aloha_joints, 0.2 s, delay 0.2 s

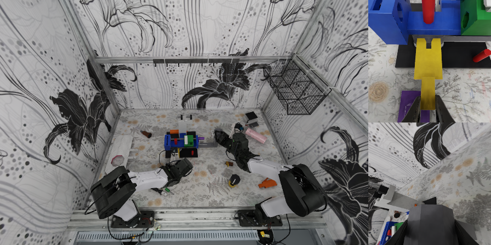R joints 22 84 35 29 0 48, 394 -147 160, 87 36 -33, 3 -71 -70, 57. L joints -55 87 38 -12 -34 -47, 265 106 57, 71 1 -70, 2 -100 0, 17. Camera -129 58 895, 64 0 -77, -1 -100 -1
[-0.960, 1.519, 0.659, -0.209, -0.600, -0.822, 0.18, 0.381, 1.471, 0.611, 0.512, -0.007, 0.844, 0.59]

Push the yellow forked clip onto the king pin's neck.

[-0.932, 1.532, 0.671, -0.196, -0.580, -0.792, 0.00, 0.381, 1.471, 0.611, 0.512, -0.007, 0.844, 0.16]
